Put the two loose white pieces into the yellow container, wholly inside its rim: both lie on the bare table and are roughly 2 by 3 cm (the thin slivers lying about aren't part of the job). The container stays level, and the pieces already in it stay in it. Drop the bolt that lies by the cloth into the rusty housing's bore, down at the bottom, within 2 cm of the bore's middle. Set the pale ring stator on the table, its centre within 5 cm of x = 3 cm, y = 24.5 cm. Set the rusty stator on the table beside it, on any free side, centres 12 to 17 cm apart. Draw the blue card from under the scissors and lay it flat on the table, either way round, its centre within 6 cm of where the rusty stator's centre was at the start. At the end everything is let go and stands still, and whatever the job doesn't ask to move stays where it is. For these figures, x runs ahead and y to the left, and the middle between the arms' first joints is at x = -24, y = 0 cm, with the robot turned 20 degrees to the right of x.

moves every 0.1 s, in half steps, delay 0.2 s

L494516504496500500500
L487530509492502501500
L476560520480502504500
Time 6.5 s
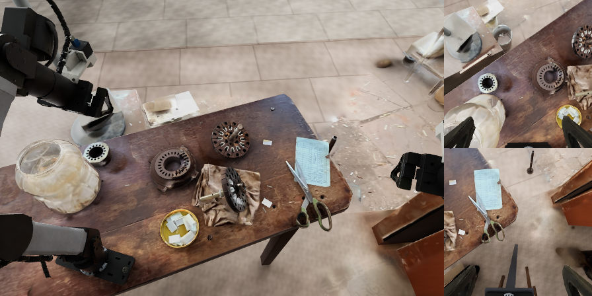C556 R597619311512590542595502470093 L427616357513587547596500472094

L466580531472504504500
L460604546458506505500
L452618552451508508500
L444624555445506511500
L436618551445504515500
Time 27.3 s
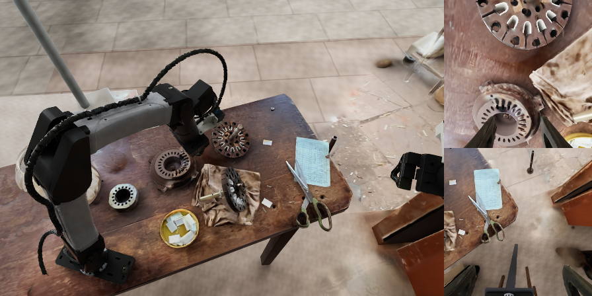C556 R597620311512590542595502470093 L485668363512596524561512421049

L603484552538500493500
L583494553536498495500
L554514550528498498500
L540528547522498498500
L525530538514498499500
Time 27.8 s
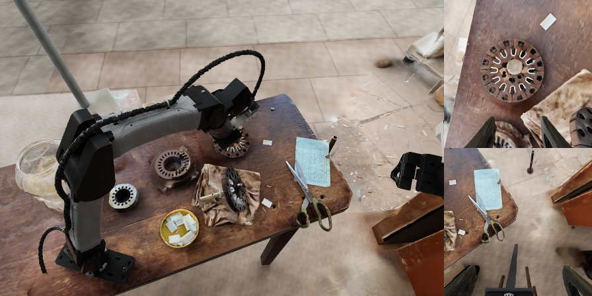C556 R597620311512590542595502470093 L507661369518588544557526423049

L520526528510498499500
L514528519506500501500
L511528515
L511530515
L509530513
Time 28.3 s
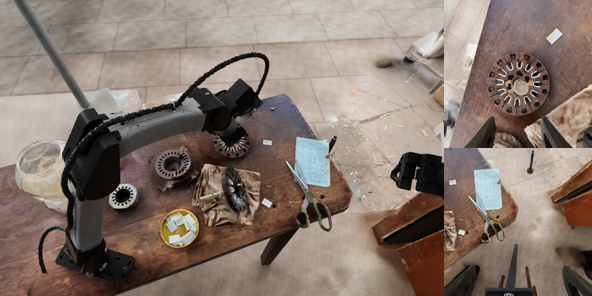C556 R597620311512590542595502470093 L510661373520585550559530425049

L509528511
L504518506
L502506502
hold
hold
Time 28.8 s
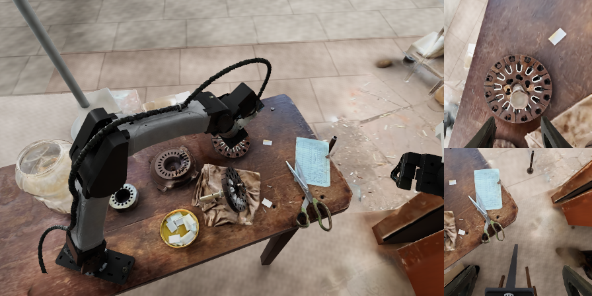C556 R597620311512590542595502470093 L511665374518584550559532426049

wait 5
L504510506
L509522513
L514540525
L517556535
L517558539
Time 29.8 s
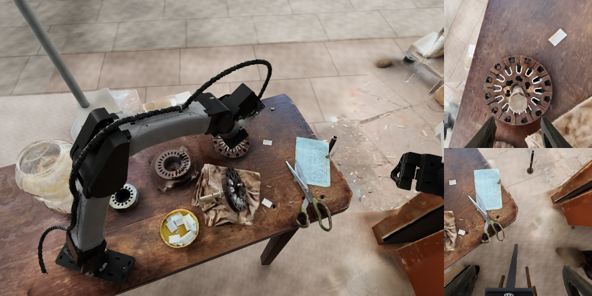C556 R597620311512590542595502470093 L511666375518584551558532425049

L519548541
L517524539503498494500
L517508533503498492500
L516494525503500492500
L516488521503500492500
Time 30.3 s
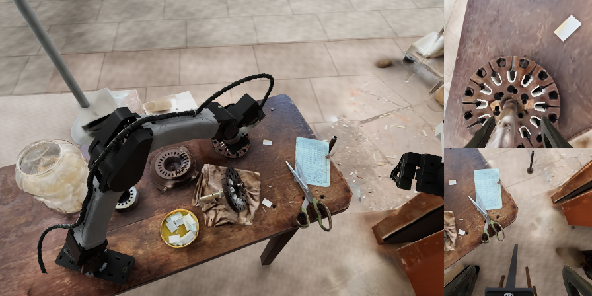C556 R597620311512590542595502470093 L513679378516586549557533425049

L512488519501500492500
L509490517501500494500
L509492515501500494500
L509492515501500494500
L509494511
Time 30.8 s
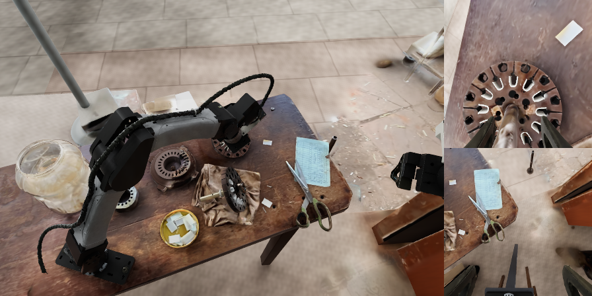C556 R597620311512590542595502470093 L514678379517585550557533425049

L505498508
hold
hold
hold
hold
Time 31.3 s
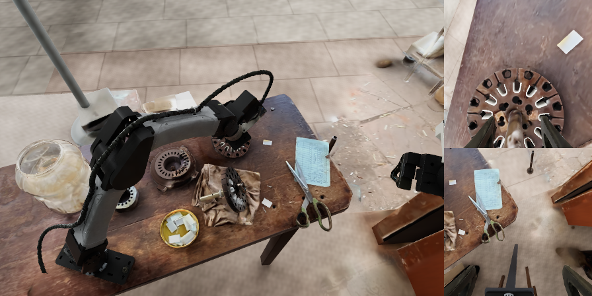C556 R597620311512590542595502470093 L515677381519584551558532425049

hold
L500500500500500500460
L500500500500500500460
L500500500500500500469
L503502494498500500484
L504502496498500500485
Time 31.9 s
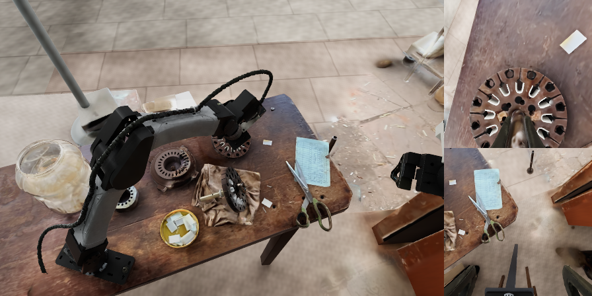C556 R597620311512590542595502470093 L514677382518584551558533426016

L504502496498500500485
L509468507505498494490
L513432517515498487490
L518406525521496482490
L523380530526496478490
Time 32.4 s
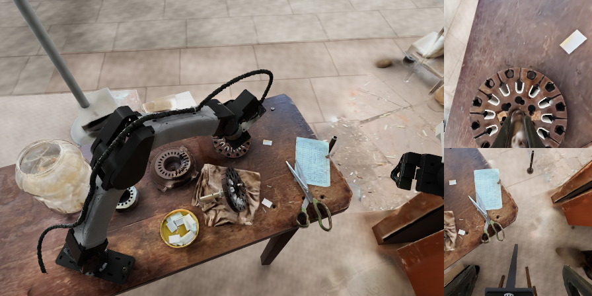C556 R597620311512590542595502470093 L514677382518584551558533426016

L523366532528496478490
L521352532528494476490
L519336533530494475490
L521320536532494473490
L515304541536490471490
L512288545540484469490
L492286547542478468490
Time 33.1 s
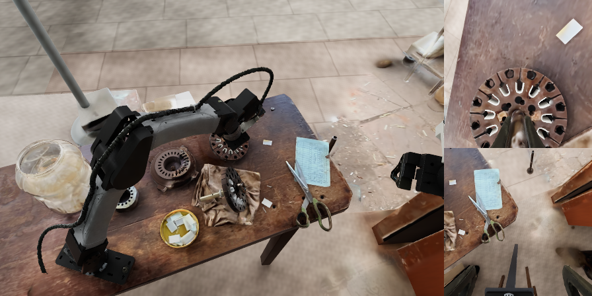C556 R597620311512590542595502470093 L513677379515587546556531423016

L470284547544472468490
L433286544544466472490
L401280544546460474490
L369284545548456476490
L351296543550452480490
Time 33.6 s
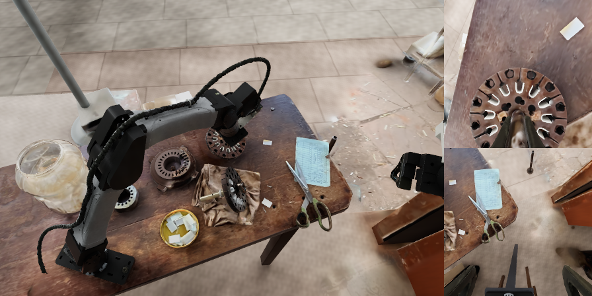C556 R597620311512590542595502470093 L508671379512589545562528427016

L341316537549452482490
L342332531547452486490
L344346525547454488490
L347354523547456490490
L347362519547456490490
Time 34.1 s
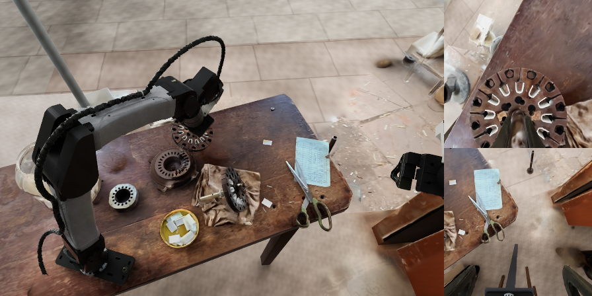C556 R597620311512590542595502470093 L480660379502588548577530444016

L343368517548456494490
L343378515548456496490
L340388511548456500490
L348404509546456502490
L356418508547458504490
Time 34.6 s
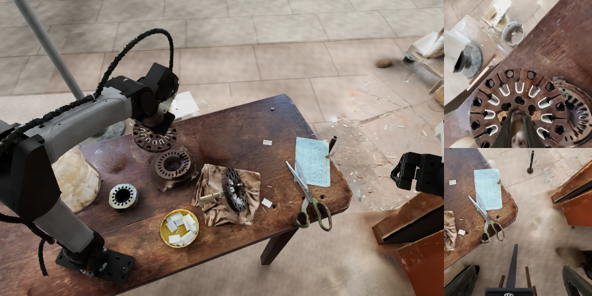C556 R597620311512590542595502470093 L452656376490587548588530463016

L379434514547460506490
L397446521547464506490
L427460534549468508490
L445468543551472508490
L464470553553478508490
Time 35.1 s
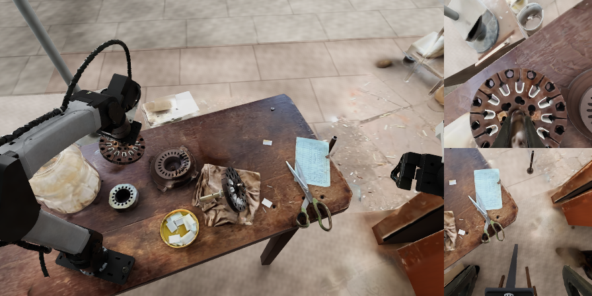C556 R597620311512590542595502470093 L428663369478588541593532481016

L471472561553480508490
L475466566551482508490
L476462568549484508490
L475452566547484510490
L475444562545486510490
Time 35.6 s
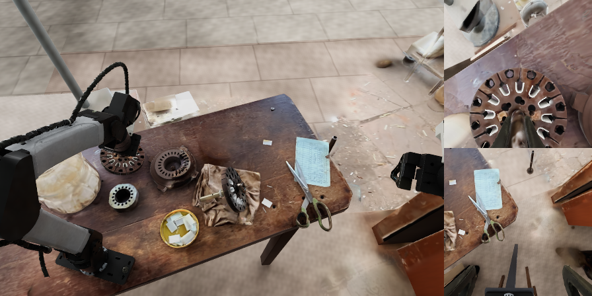C556 R597620311512590542595502470093 L426674367477588542594531487016

L475442556541486511490
L476444550537488511490
L477456540531490509490
L478468530525490510490
L480484520517492509490
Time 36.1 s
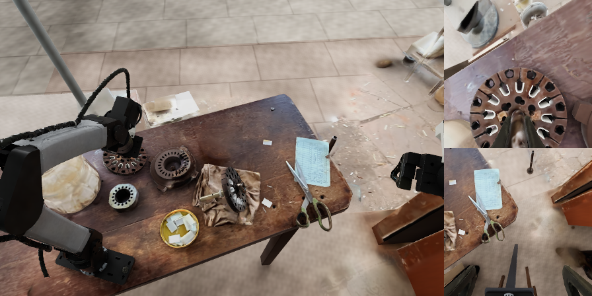C556 R597620311512590542595502470093 L426678368477587544594531488016

L483502507511494507490
L483500507511494507490
L481500508511494507490
L483500507509494507490
L482500505509494507490
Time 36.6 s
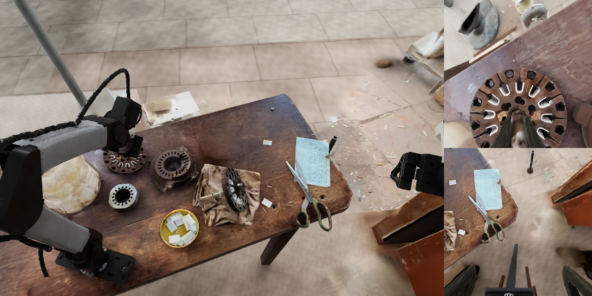C556 R597620311512590542595502470093 L426677369477586545594531489016

L482500505509494507490
L482500505509494507490
L484500503507494507490
L486500499504494506490
L486500497502496506490
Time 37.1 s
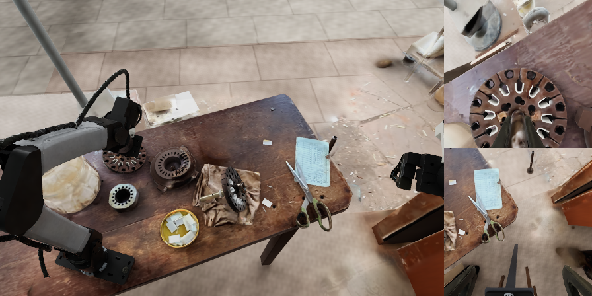C556 R597620311512590542595502470093 L425677370476585547594532490016

L488500497502496506490
L488500497502496506490
L488500495500496506490
L488500495500496506490
L488500495500496504490
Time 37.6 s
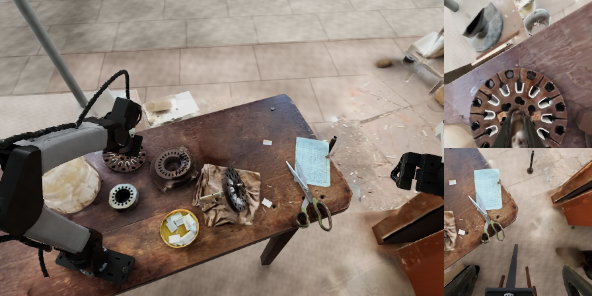C556 R597620311512590542595502470093 L425677370475584548594533491016

L490500495
L490500495
L489500493
L491500493
L491500493498498504535
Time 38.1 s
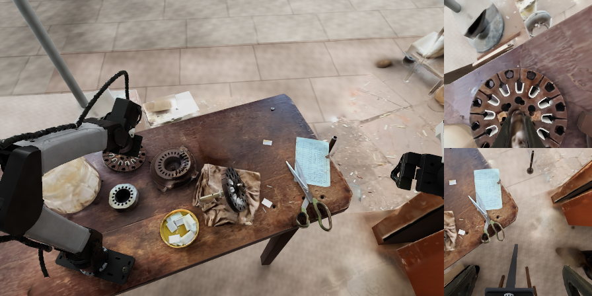C556 R597620311512590542595502470093 L425677371475584549594533492016

L491500493496498504535
L493502493496500502526
L508500495
L514502495496504494500
L514502495496504494500
L514502497498504494500
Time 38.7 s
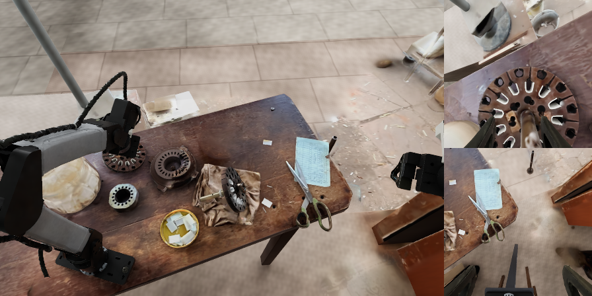C556 R597620311512590542595502470093 L422677370470582549593537495049

R488514503500496500460 L517484491498504494500
R477526508500492500460 L521464484
R453552516502480500460 L526428470501502494500
R436564523506472498477 L533394463505500492500
R416580533510458497487 L525362458502498478500
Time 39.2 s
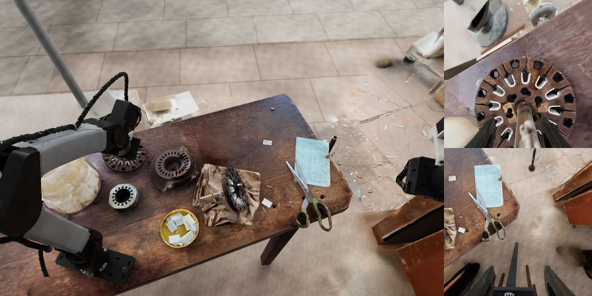C556 R594623311509591540596502472049 L423677367471584545593536492049

R407588542512446497500 L514350451495496468500
R398594553516434497500 L508368449489494467500
R393594559518428499500 L506392447485494469500
R387592562520424500500 L508436451484496479500
R383588564522422502500 L508460457485498487500
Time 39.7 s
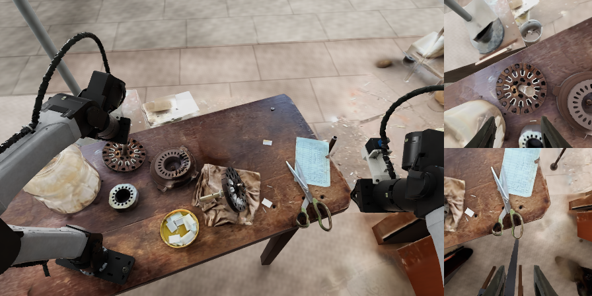C556 R576645313496593538600503504032 L428648363484585551597522494049

R381592564520422502500 L505480469489498493500
R381598564518424502500 L504486482496498494500
R385600560516426505500 L503490492
R388600557516428505500 L504490496
R406590548517438507500 L504488500
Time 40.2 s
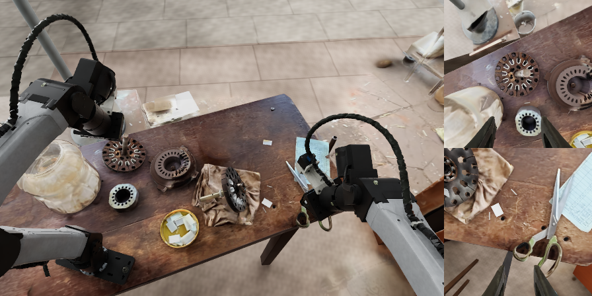C556 R553668319476591533586504551032 L428642357488589543598516493049

R421582539517444507500 L504488500
R448556528517458507500 L502488502
R466540521515468507500 L502488502
R477518512510480505500 L500492504
R482510505506486505500
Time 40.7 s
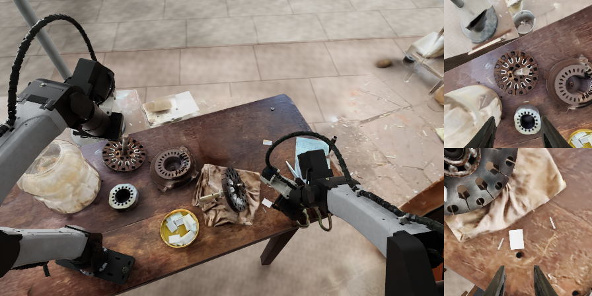C556 R539686325465590527565503576032 L428642357489589544599515494049

R486506499502490504500
R486506495498492504500
R487508493496494504500
R487508493496494504500
R489506493498496504500
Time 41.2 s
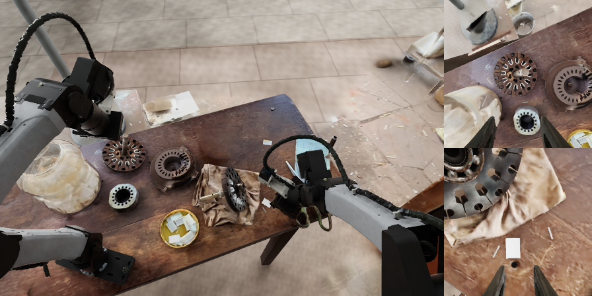C556 R538687327463588529560499580032 L429641357490589544599514494049

R492502495
R496502496
hold
hold
hold
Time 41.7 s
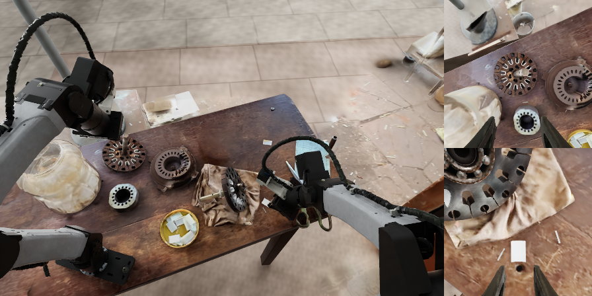C556 R537687326461588527559501581032 L429641357490589544599514494049

R498516502500498498500
R493532507
R495536506
R498530504
R500516506
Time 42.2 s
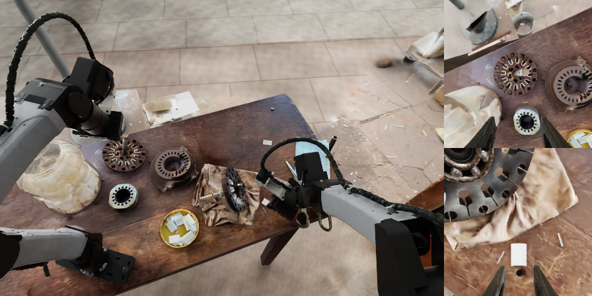C556 R536690326460588526558502582032 L429641357490589544599514494049

R501510508
R502512506
R502514502
R502514502
R504516500
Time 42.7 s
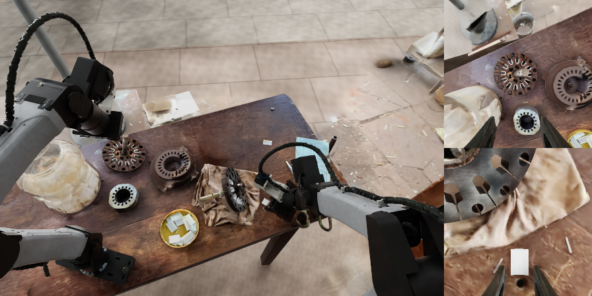C556 R536693326460588527558501582032 L429641357490589545599514494049

R504518498
R505518494
R505518494496500496495
R507518491496500496495
R507518491496502494495
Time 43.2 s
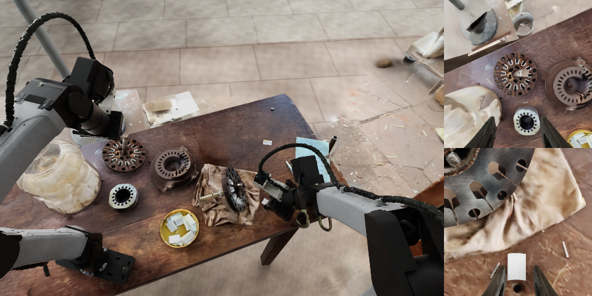C556 R535693327459587529557500582031 L429641357490589545599514494049

R509518491496502494495
R509518491496502494495
R511518493496502494495
R511518493495502492495
R511518493495502492495
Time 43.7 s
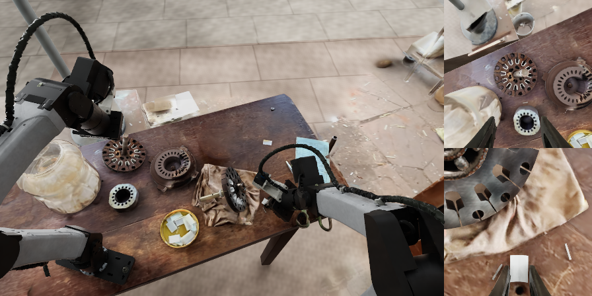C556 R534693327458586528556501583022 L429641357490589545599514494049

R513518493495504492495
R511516493495504492495
R513518493495504492495
R513518493495504492495
R513518493495504492508
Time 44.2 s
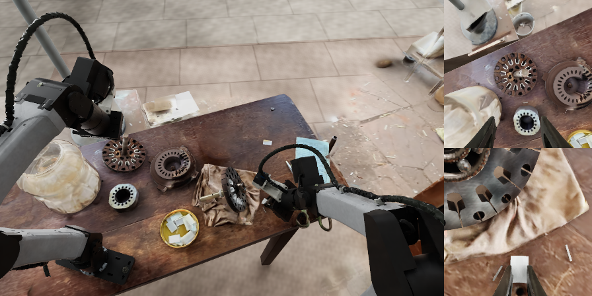C556 R534693327457586528556501583018 L429641357490589545599514494049

R513516493495504492500
R513516493495504492500
R513516491495504492500
R513518493495504492500
R513518493495504492500
R513516491493504493500
R513518491493504493500
R513500491493504493500
R513482489493504493500
R509464467493504493500
R506446447495504492500
R484432409498504496500
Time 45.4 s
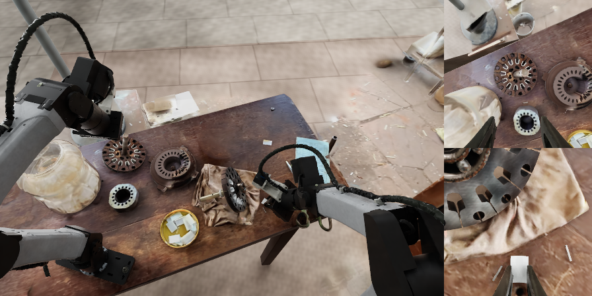C556 R535693327458586528556501583018 L429641357490589545599514494049

R462422387500506500500
R430430381500508502500
R413442393498512502500
R389458421496516502500
R375468446496520502500
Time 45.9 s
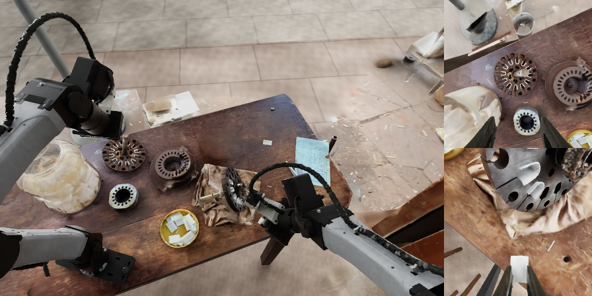C556 R526683307460588526553499585018 L429641357490589545599514494049

R360472486498524502500
R344466525502526506500
R334466560509526509500
R330470574511524513500
R346478579511520515500
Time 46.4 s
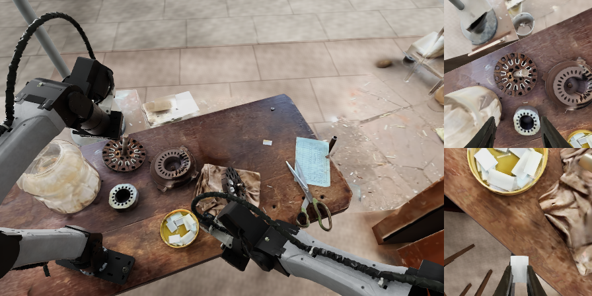C556 R499684294465592521552501585018 L429641357490589545599514494049

R360486578509516515500
R399494565509514513500
R426500550509510513500
R456502532507508511500
R466502525507506513500
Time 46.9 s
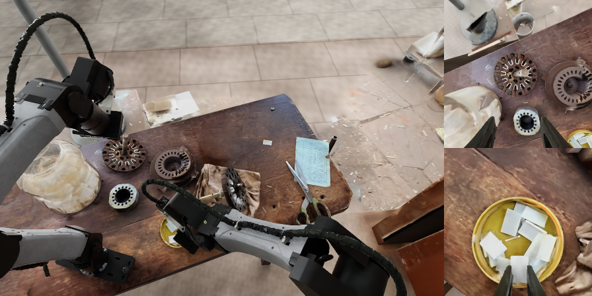C556 R474689305466591524558500582018 L429641357490589545599514494049

R470486523509504513500
R474480520507504513500
R479480516507504509500
R483480513505504508500
R485480513505504508500
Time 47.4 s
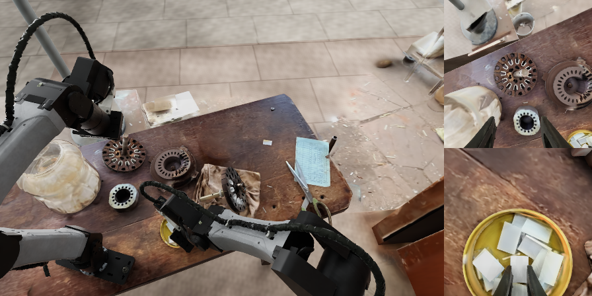C556 R472693307465590526559500581018 L429641357490589545599514494049

R485480511505504508500
R485480511505504508500
R487482509504502506500
R489482507502500506500
R491484507
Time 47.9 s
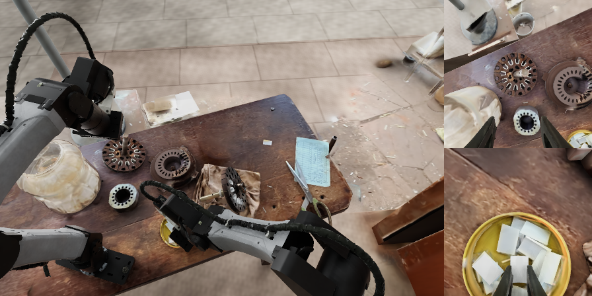C556 R471692308464589527560500580018 L429641357490589545599514494049

R492486505
R494490502
R498494500
R498494500
R500496500
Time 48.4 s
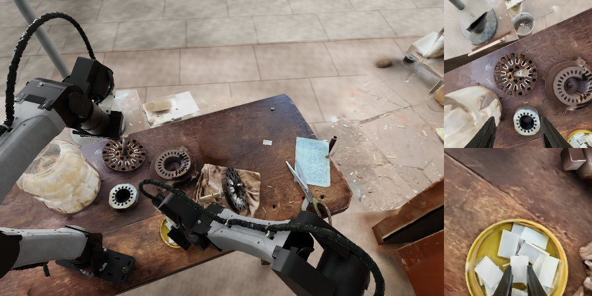C556 R470691309463589528560500580018 L429641357490589545599514494049

R500496500
R500496500
R500496502
R500496502
R500496500
R500496500
R500496502
hold
hold
hold
R500496500502500500514
R500496500502500500514
R500496500502500500508
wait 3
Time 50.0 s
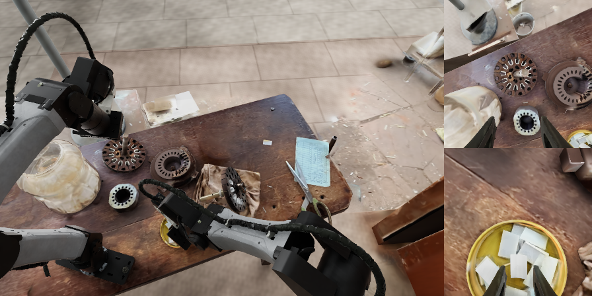C556 R470690309463588528560500580031 L429641357490589545599514494049

R500484500
R500466500
R501436516498500496500
R506418530496500494500
R521410560493500491506
R543416581491500485506
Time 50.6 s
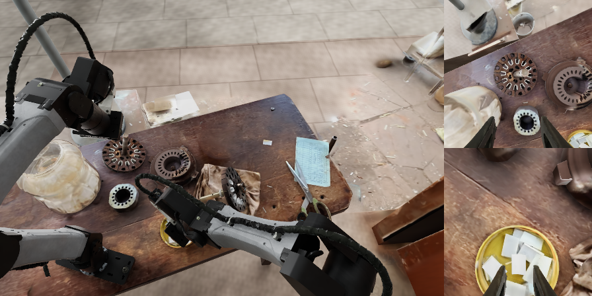C556 R468683310461587529560500580031 L429641357490589545599514494049

R570434598487498483500
R583460601484492481500
R596506596480488482500
R602536590478484482500
R609552583479480488500
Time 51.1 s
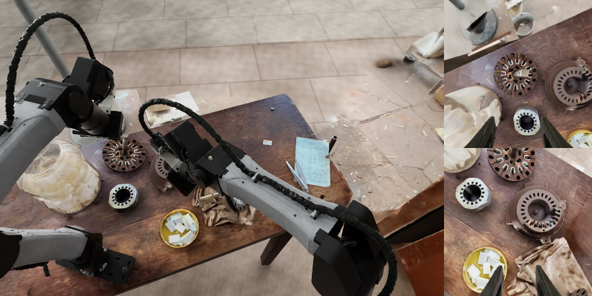C556 R473655335459584536563497578036 L429641357490589545599514494049

R607548585483478493500
R609552583488476501500
R607558581491474507500
R608572573493472511500
R608580571495472514500
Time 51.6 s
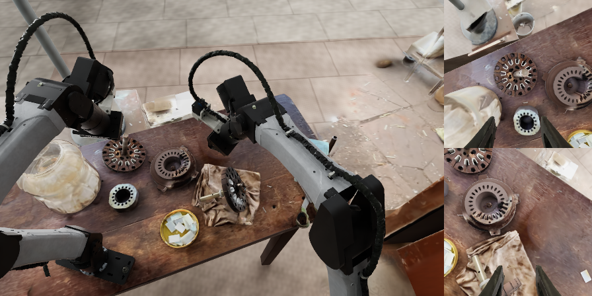C556 R497655358459585533559497580036 L429641357490589545599514494049

R608590563498470520500
R606592563500470524500
R601596558504468528500
R595598552506468530500
R573598534506468530500
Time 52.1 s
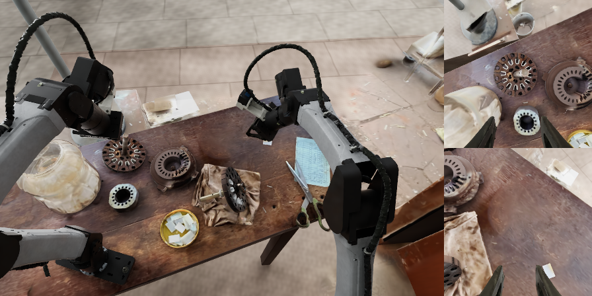C556 R525664375449580531552500585036 L429641357490589545599514494049

R554596522506470530500
R522582504502474528500
R504570496502478524500
R485550489500484518500
R483538489497488514500
